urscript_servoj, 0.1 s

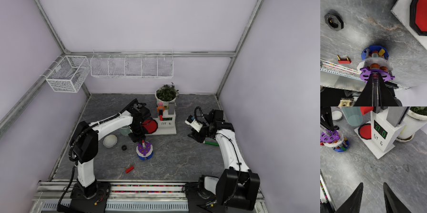R joints -8 70 55 -56 -35 -58, 269 -248 171, 38 53 -76, 82 -58 1, 44. L joints -40 111 89 -72 14 -77, 240 46 103, -21 -15 -97, 59 -81 0, 9. Camera -132 -64 886, 64 0 -77, 0 -100 0
servoj([-0.1455, 1.2240, 0.9616, -0.9715, -0.6192, -1.0195]) # right
rq_move(133) # right
servoj([-0.7024, 1.9378, 1.5597, -1.2501, 0.2525, -1.3363]) # left
rq_move(229) # left

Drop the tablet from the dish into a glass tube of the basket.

rq_move(136) # right
rq_move(187) # left
